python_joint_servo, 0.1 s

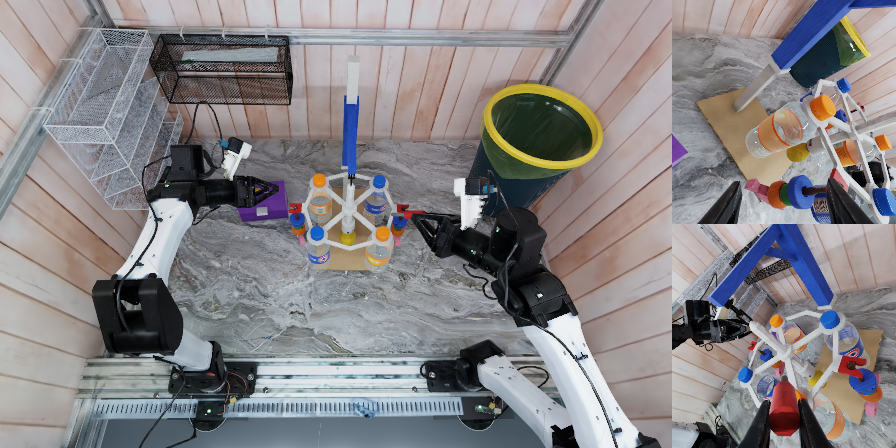R joints 20 45 57 -31 -24 30, 236 -151 340, 68 67 -28, 43 -69 -59, 16. L joints 2 89 74 -35 60 2, 372 169 253, 35 -86 -38, -56 -52 65, 55. Camera -130 20 947, 50 -1 -86, -1 -100 1
right.servo_j([0.342, 0.787, 0.995, -0.532, -0.415, 0.522])
right.gripper.move(0.016)
left.servo_j([0.037, 1.549, 1.284, -0.618, 1.048, 0.028])
left.gripper.move(0.055)

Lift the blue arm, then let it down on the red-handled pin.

right.servo_j([0.107, 0.896, 1.043, -0.466, -0.818, 0.569])
right.gripper.move(0.000)
left.servo_j([0.038, 1.630, 1.333, -0.494, 1.145, 0.111])
